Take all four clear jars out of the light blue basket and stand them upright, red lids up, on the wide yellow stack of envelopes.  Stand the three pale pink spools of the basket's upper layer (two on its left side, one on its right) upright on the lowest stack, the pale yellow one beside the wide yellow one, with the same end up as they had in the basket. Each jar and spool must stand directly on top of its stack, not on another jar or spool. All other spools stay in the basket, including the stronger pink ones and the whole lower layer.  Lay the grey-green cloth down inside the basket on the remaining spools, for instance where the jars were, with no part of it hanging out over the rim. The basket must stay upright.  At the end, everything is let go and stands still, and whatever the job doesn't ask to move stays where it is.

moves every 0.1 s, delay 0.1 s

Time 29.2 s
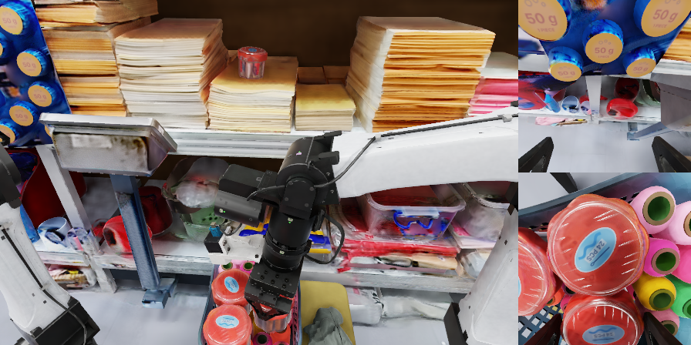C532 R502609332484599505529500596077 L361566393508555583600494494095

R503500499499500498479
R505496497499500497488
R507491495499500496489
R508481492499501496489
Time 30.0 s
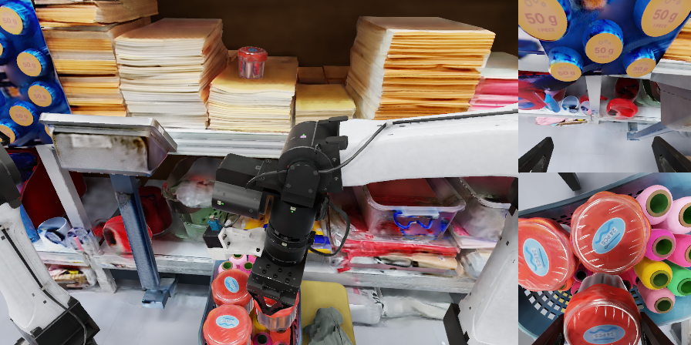C532 R504602329486599504529500596067 L361566393508555583600494494095

R504455497500499498490
R496464502500499498490
R489477505500498497490
R476493512499498495490
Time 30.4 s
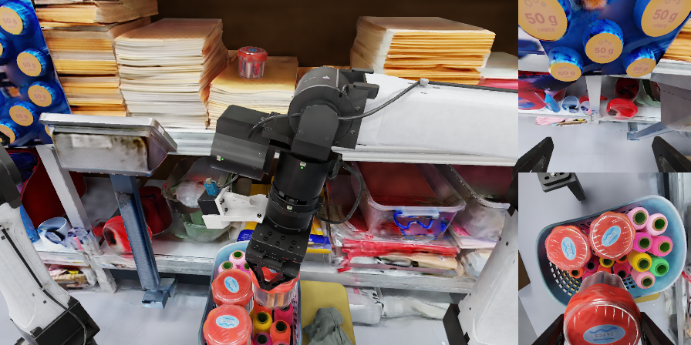C532 R502586328482598505529501596067 L361566393508555583600494494095

R465500518499497495490
R459505520500497498490
R459508521
R472513515500498500490
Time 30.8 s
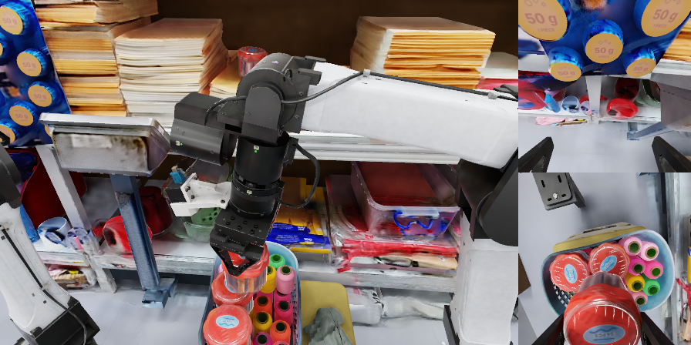C532 R491585333483598505528500596067 L361566393508555583600494494095

R479516511500499501490
R493521505500499499490
R499525502499499498490
R500518502
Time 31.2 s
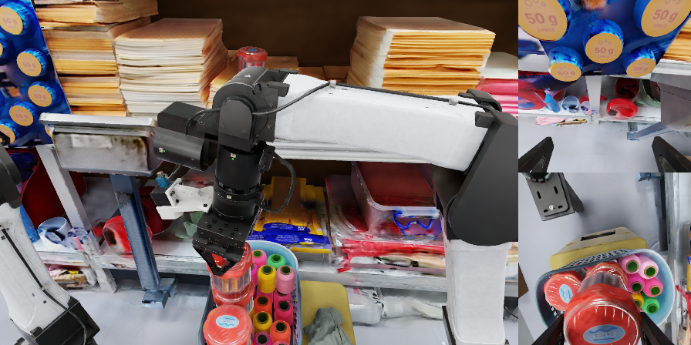C532 R486590335484599505527500596067 L361566393508555583600494494095

R497506503
R496500503
R497500503
R498500502
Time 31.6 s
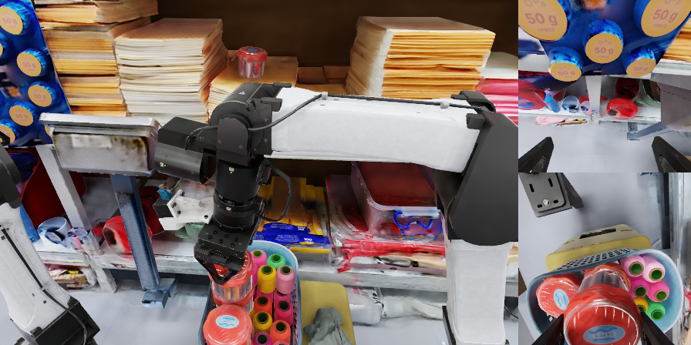C532 R486593335485599504527500596067 L361566393508555583600494494095

R499500502
R499500502
R499500502
hold
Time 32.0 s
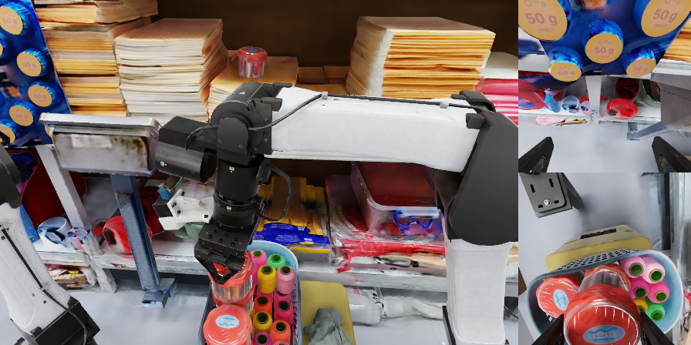C532 R486593335485599504527501596067 L361566393508555583600494494095

hold
hold
hold
hold
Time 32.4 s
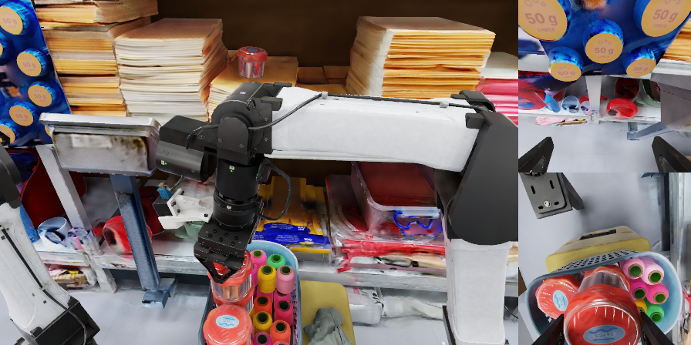C532 R486593336484599504526501596067 L361566393508555583600494494095

R496498501501500501523
R491497503501500504523
R481493505504500513516
R473488507506501522500
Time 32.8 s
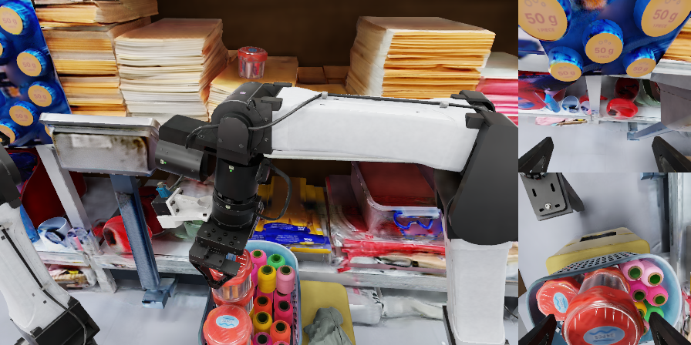C532 R484593336482598504526501596089 L361566393508555583600494494095

R473481507509501534500
R472471507512501544500
R476464506513501550500
R475459507514501554500
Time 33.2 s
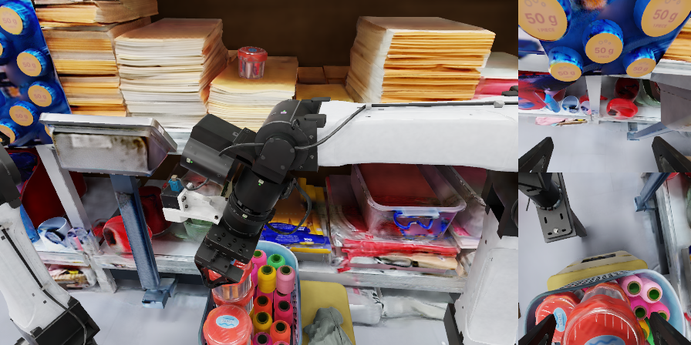C532 R483593337457590511526501597089 L361566393508555583600494494095

R476458506515501555500
R479458505515501556500
R484461504514501555500
R490461502514500554500
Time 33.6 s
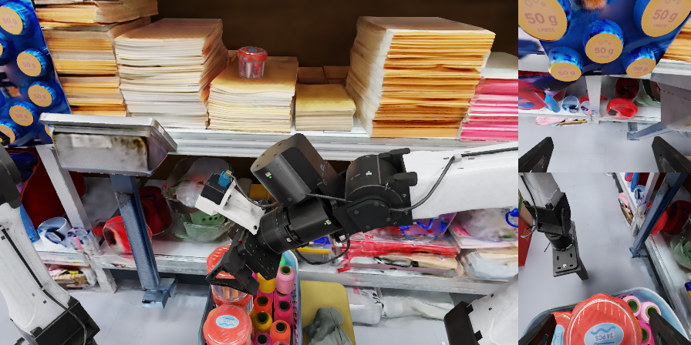C532 R483590336422560521526501597089 L361566393508555583600494494095

R494475501511500544500
R497488500509500535500
R497500500505500520491
R498512500502500508491
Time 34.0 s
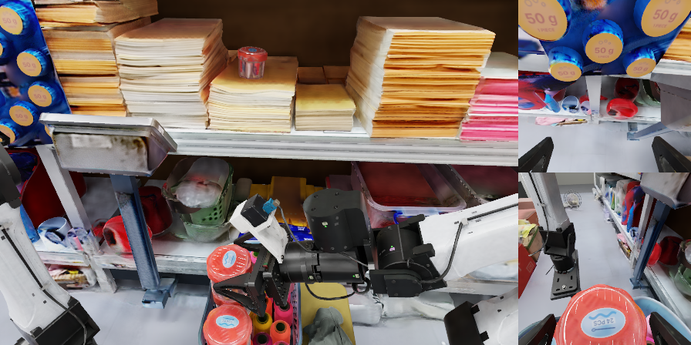C532 R485595336408531524526501597087 L361566393508555583600494494095

R496504500500500504495
R496498500500500503500
R496495500500500503500
R496495501500500503500
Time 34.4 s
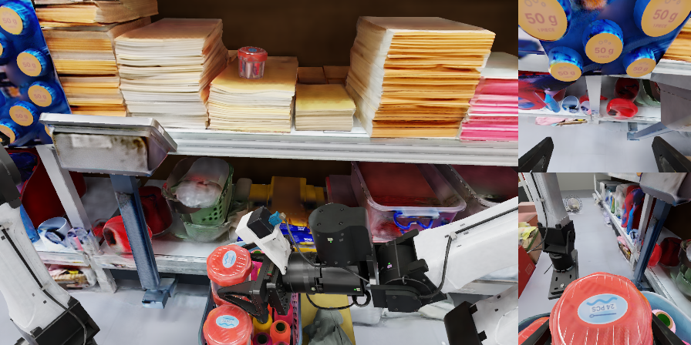C532 R486598336407528525526501597081 L361566393508555583600494494095

R496495501500500503500
R496496500
R496497500
R497499500
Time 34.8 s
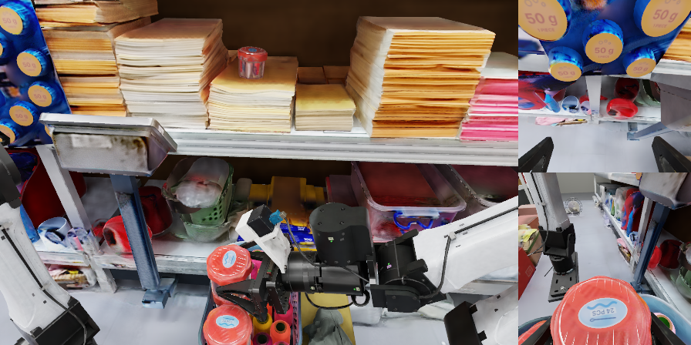C532 R485597336407526525526501597081 L361566393508555583600494494095

hold
hold
hold
hold
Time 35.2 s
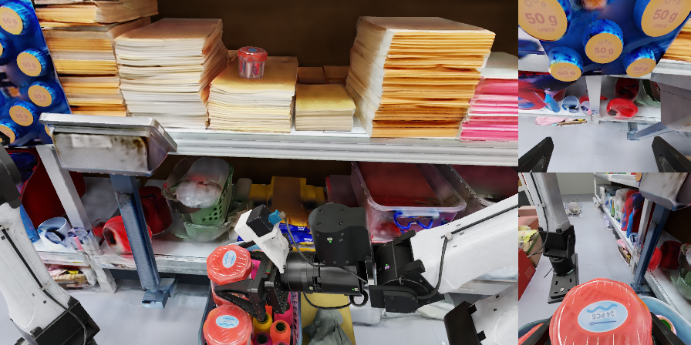C532 R485597336407526525526501597081 L361566393508555583600494494095

hold
R501503500499500499475
R502506500499500497475
R504502500499501494487
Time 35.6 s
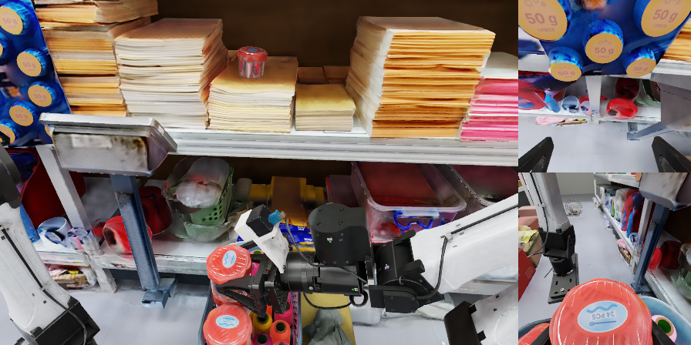C532 R485597336407526525526501597068 L361566393508555583600494494095

R506499501498501492489
R512481508498505491489
R517463515498508492489
R522442528499513496490
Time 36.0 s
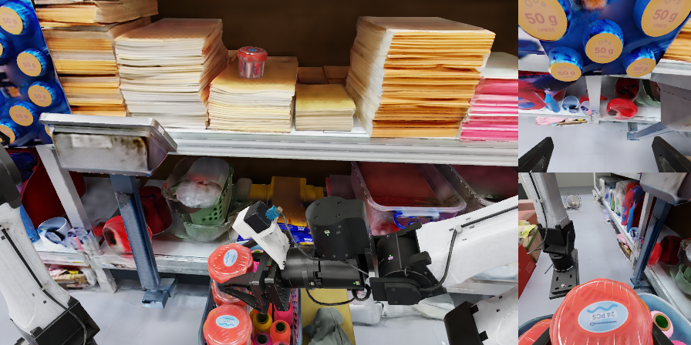C532 R486593337409532526527501596067 L361566393508555583600494494095

R527433539500517498490
R533439546500520497490
R536446548499521496490
R539451550499521495490
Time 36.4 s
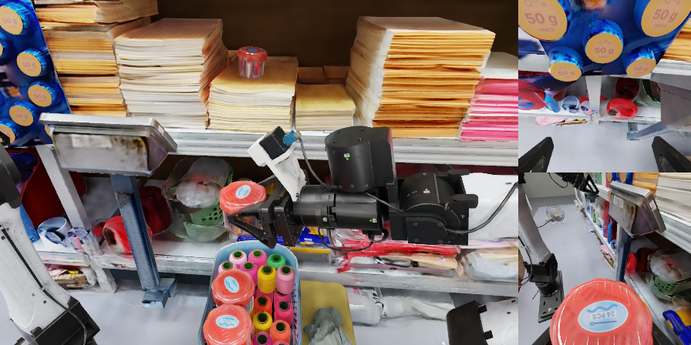C532 R492570349413527540542501591067 L361566393508555583600494494095

R540451552499521496490
R540452554499521497490
R539456556499521498490
R536462558499519498490
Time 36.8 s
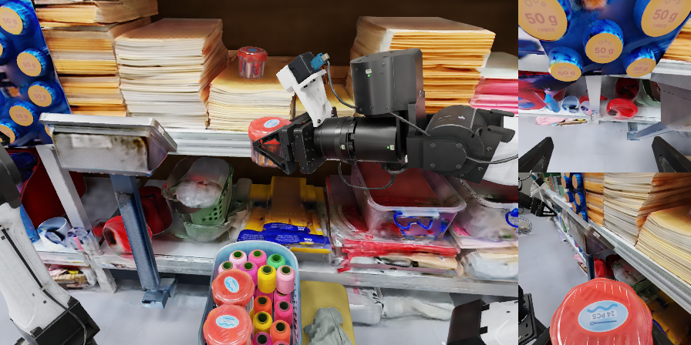C532 R505549370426526562565501576067 L361566393508555583600494494095

R535464559499518498490
R528467561500514499490
R521469561501511500490
R509479565501506500490
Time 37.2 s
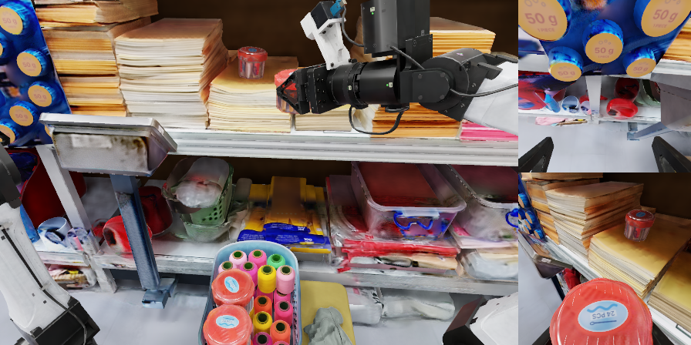C532 R515537393441526577580502560067 L361566393508555583600494494095

R500487568
R493496572
R490500575501498499490
R488498575503498499490
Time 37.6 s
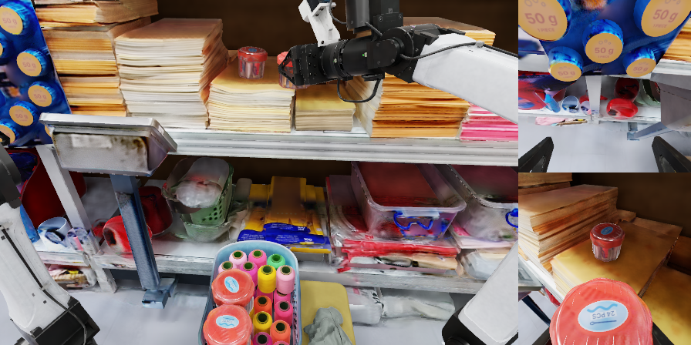C532 R516538416445529579583503556067 L361566393508555583600494494095

R488494576504498500490
R491495562505498501490
R494499550505499501490
R498505526503499499490
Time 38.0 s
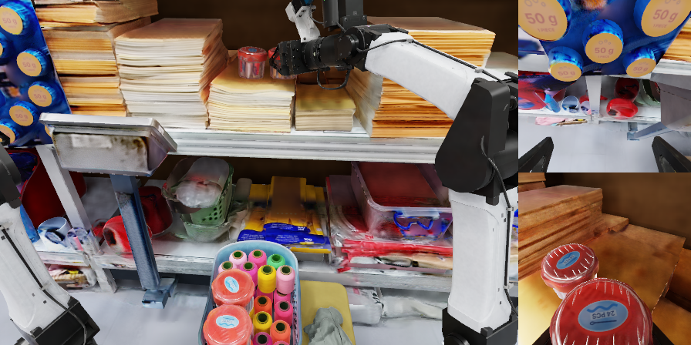C532 R512541442446528579583503555067 L361566393508555583600494494095

R498502512503499499490
R500501503
R500501502
hold
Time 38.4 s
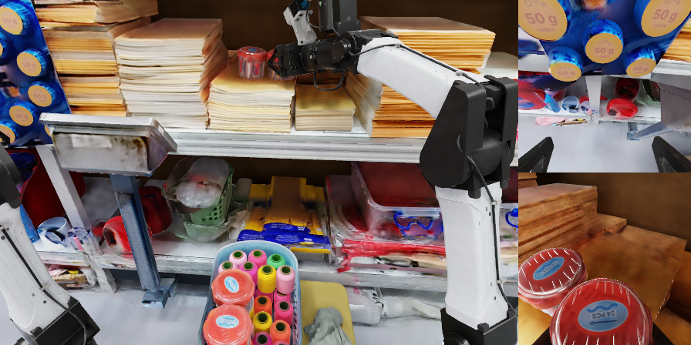C532 R512542447446527580583503556067 L361566393508555583600494494095

R500501502
R500501502
R500501502
R500501502
R501502502
R501502502
R501502501
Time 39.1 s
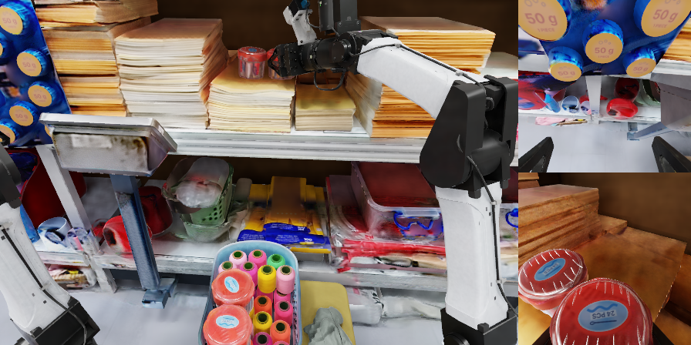C532 R512542447446526580583501556067 L361566393508555583600494494095

hold
hold
hold
R500500500500499500514
R499499500500499500512
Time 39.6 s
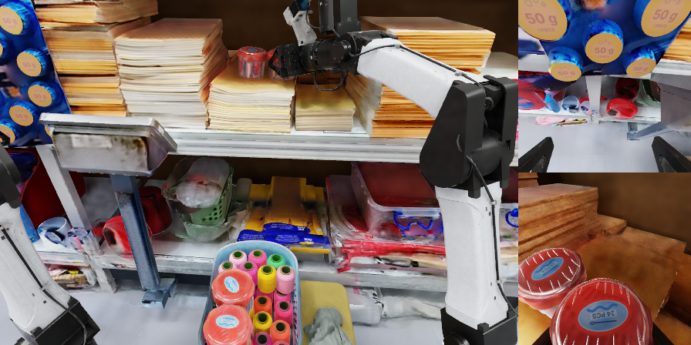C532 R512542447445526580583501556069 L361566393508555583600494494095

R504498492500499500509
R509498483
R517497462498497498500
R523484442500496497500
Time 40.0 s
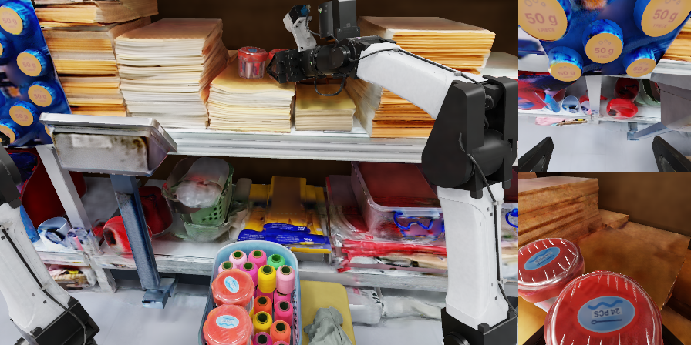C532 R513549446445531578582502557079 L361566393508555583600494494095

R520471421502491495500
R513474411501488492500
R500489410498483488500
R490509413495480484500
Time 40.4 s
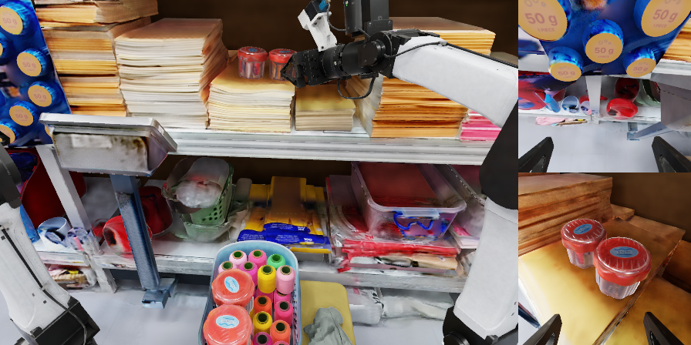C532 R519541426442531575578497562079 L361566393508555583600494494095

R476530417492475479500
R470544421490473476500
R468549425490471474495
R468550425490469474495
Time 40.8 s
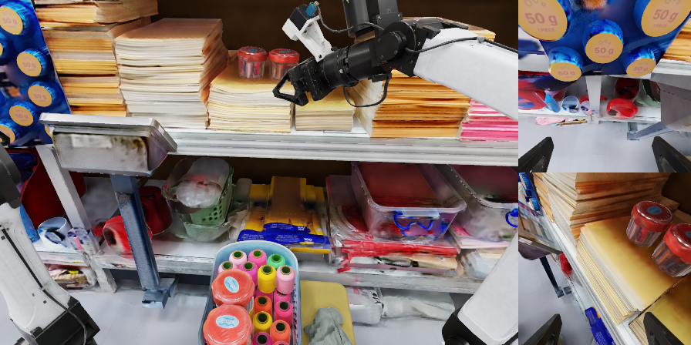C532 R509548401431547555556486582077 L361566393508555583600494494095

R471548426491467474500
R472548428492466475500
R474547430493465475500
R476545429493465476500
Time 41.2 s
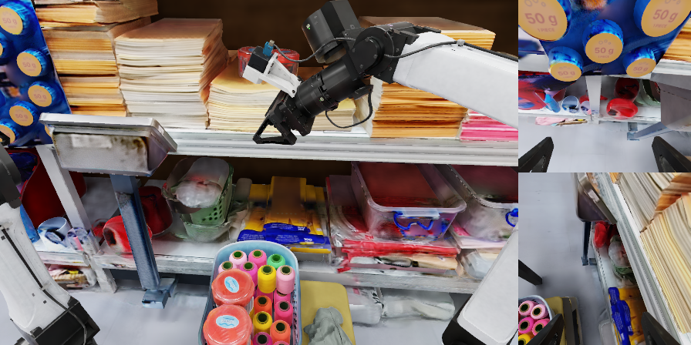C532 R498560383430564531526482595074 L361566393508555583600494494095

R481541427494464477500
R485539427494463478500
R490538427494462479500
R492538427494462480500
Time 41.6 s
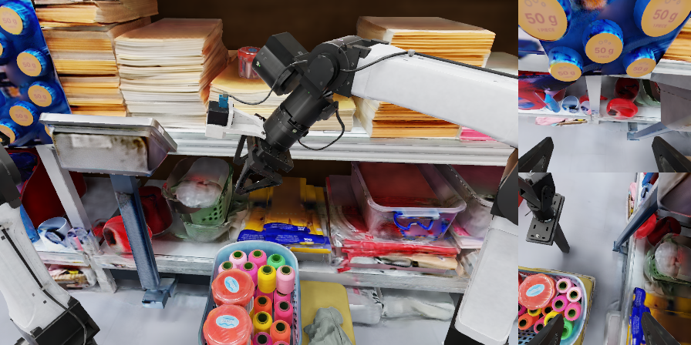C532 R487575361441580501481485597074 L361566393508555583600494494095

R496541430495464482500
R497542433495466485500
R502544447495474488500
R506549459495481489500
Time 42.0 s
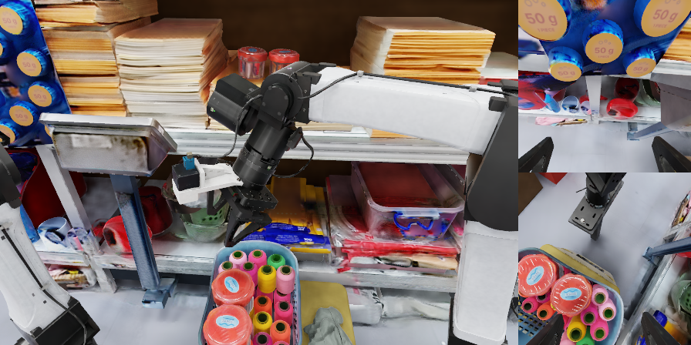C532 R482587345454587483451490586074 L361566393508555583600494494095

R512543473495490490500
R513534481495495492500
R511518486496497495500
R509507488497498496500
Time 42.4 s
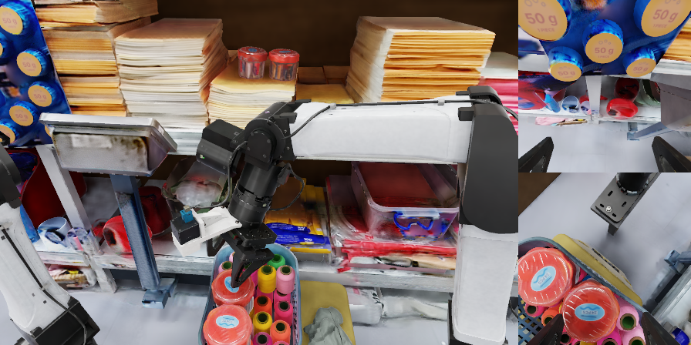C532 R483601338463590476441497581074 L361566393508555583600494494095

R507500489497498497500
R508499489497498497500
R509499488496498496500
R510499488496498496500
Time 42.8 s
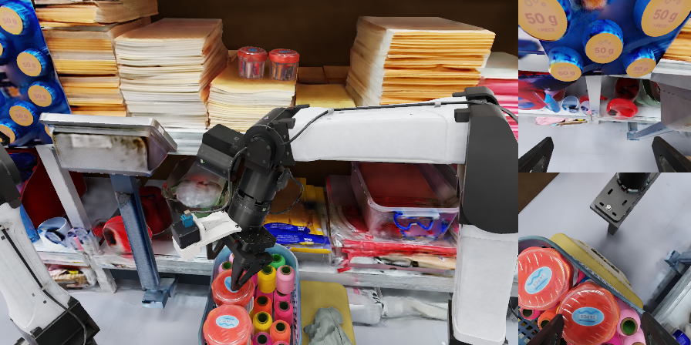C532 R483602338463590477441497581074 L361566393508555583600494494095

R510499489496499496500
R508499491497499497500
R506498494
R504498497
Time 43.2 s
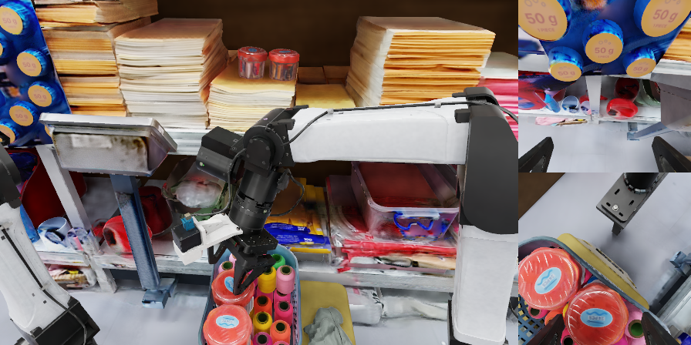C532 R484602336465590474440500580074 L361566393508555583600494494095

R502498499
R501497500
R500497501
R500497501
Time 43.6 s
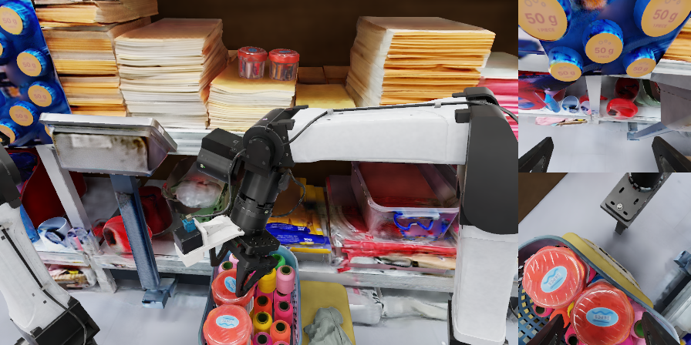C532 R485602335466590473440502580074 L361566393508555583600494494095

R500498501
R499498501
hold
hold
hold
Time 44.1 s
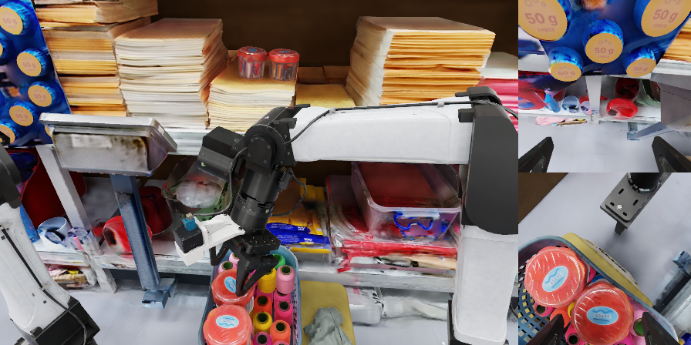C532 R485601335466590473440501580074 L361566393508555583600494494095

hold
R502501502500499500500
R504503503501498501500
R503505503
R501507502
R498507504
R498508504
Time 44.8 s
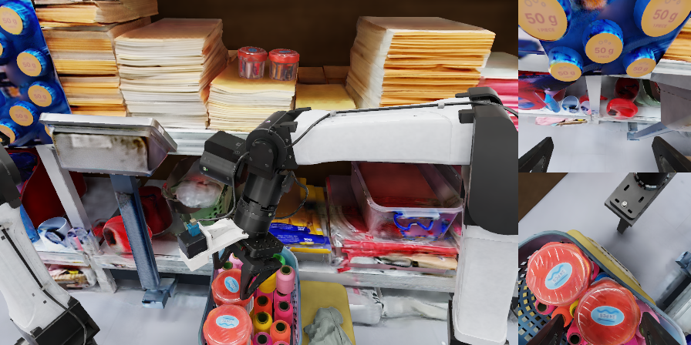C532 R486603335467590472438501578074 L361566393508555583600494494095

R498509504
R498509504
R497508503
R498507502
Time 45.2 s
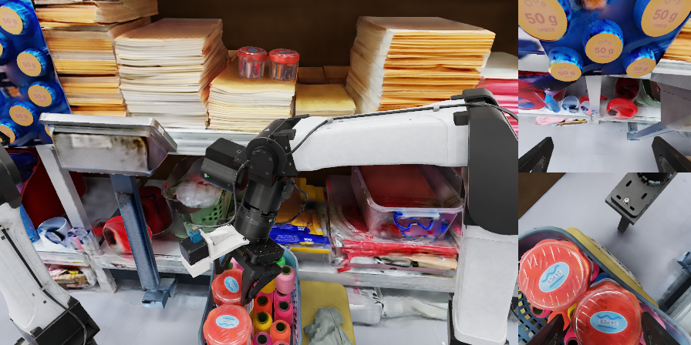C532 R486606334467590472438501578074 L361566393508555583600494494095

R500507501500501500500
R500506500
R499503501
R499502501
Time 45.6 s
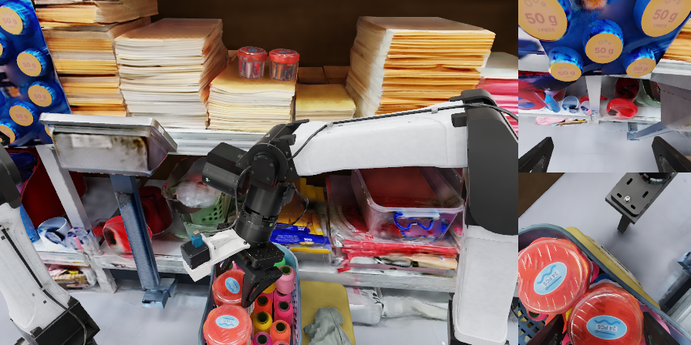C532 R487608334467590472438501578074 L361566393508555583600494494095

R499501502
R499501502
R499501502
R499501502
R499500502
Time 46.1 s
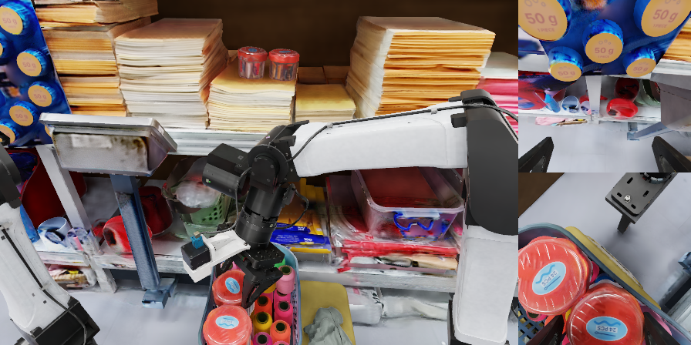C532 R487608334467590472438501578074 L361566393508555583600494494095

R499500502
hold
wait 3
R500500500500500499482
R501500500500500499482
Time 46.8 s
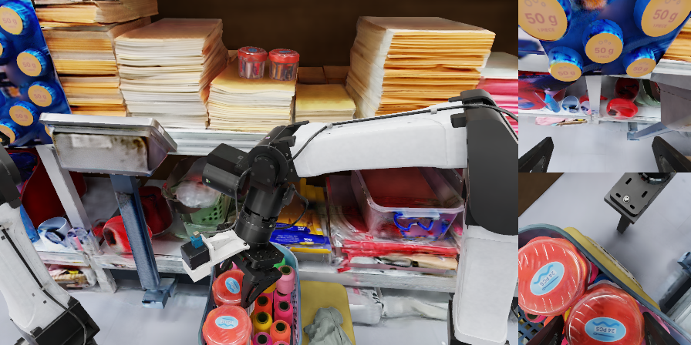C532 R486608334466590473438501578071 L361566393508555583600494494095

R503496499499500498489
R505492498499500497489
R505483498499500497489
R504475499
